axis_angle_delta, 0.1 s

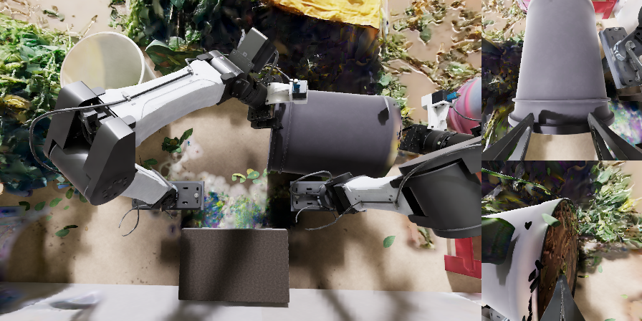R 164 -404 249, 41 26 -87, -11 -94 -33, 0. L 218 -90 287, -11 -64 -76, -99 13 4, 79. Camera 1 -15 864, 15 5 -99, 1 -100 -5

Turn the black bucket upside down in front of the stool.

right position: -0.2 5.8 2.9; rotation: 0.99 0.05 -0.10 11.2
left position: -1.0 3.7 -2.8; rotation: 0.97 0.23 0.01 7.0; gripper: 7.9
